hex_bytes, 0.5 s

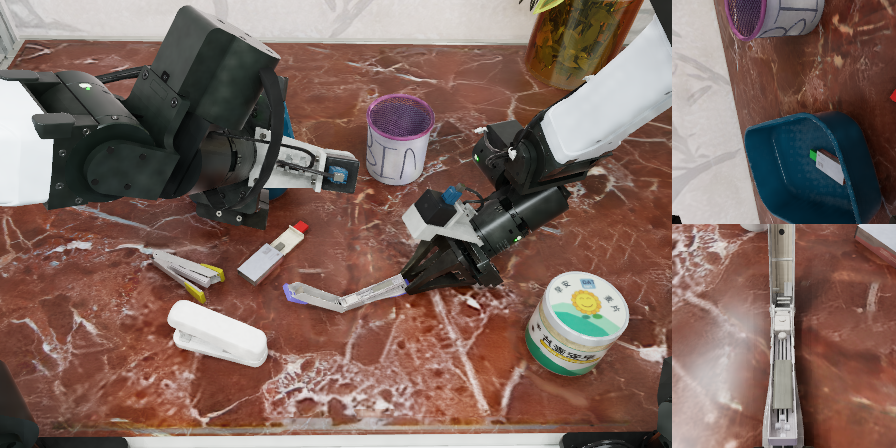R 102 559 389, -80 53 -29, -34 1 94, 17. L -64 390 435, 26 61 75, -16 79 -59, 93. Camera 571, 2 76 65, 100 -2 0

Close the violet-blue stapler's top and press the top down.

9177E76C683D8538B6FFF800800800800800800001
